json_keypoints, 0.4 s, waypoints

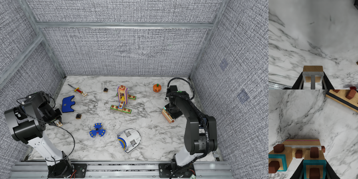R 304 -320 85, 10 -17 -98, -87 -49 -1, 31. L 264 435 45, -15 -12 -98, 63 -77 0, 30. Camera -128 -60 869, 64 -1 -77, 0 -100 1
{"right": {"points": [291.6, -300.1, 202.4, 325.8, -307.4, 84.8, 281.7, -332.6, 84.5]}, "left": {"points": [281.5, 449.7, 162.5, 279.8, 415.6, 44.8, 247.8, 454.5, 44.7]}}

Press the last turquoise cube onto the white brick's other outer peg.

{"right": {"points": [291.5, -299.5, 198.2, 312.5, -315.1, 80.7, 295.0, -324.9, 80.6]}, "left": {"points": [281.8, 448.5, 162.5, 269.6, 426.3, 44.8, 257.0, 441.8, 44.9]}}
